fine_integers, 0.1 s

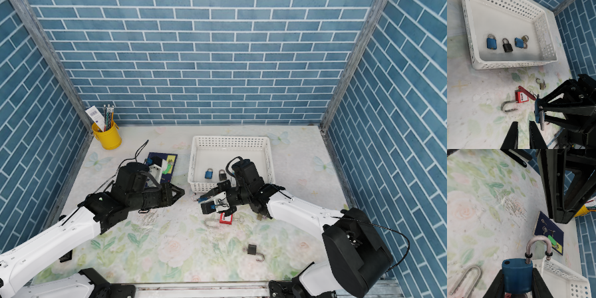R 251 -7 154, 14 84 -53, 78 24 58, 30. L 257 73 195, 47 -65 -59, -22 -74 64, 13. Camera -130 -51 868, 64 -2 -77, -1 -100 1
25065,-684,15385,-11786,-22056,-13210,3013,25741,7337,19492,22994,-344,6995,1300

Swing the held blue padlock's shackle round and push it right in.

25321,-687,15659,-11847,-22071,-13286,0,25743,7339,19491,22994,-344,6995,1322
